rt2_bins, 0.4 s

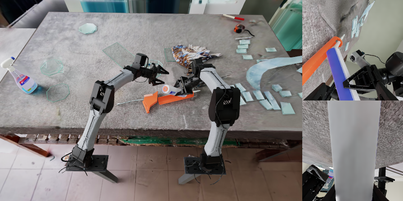R 389 -163 127, 4 65 -76, -93 -26 -26, 43. L 476 -101 147, -5 -96 -28, 21 -29 93, 74. Camera -171 -29 894, 54 1 -84, 2 -100 0

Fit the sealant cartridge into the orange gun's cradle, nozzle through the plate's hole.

0 128 126 127 127 129 127 180 128 128 128 128 128 128 56
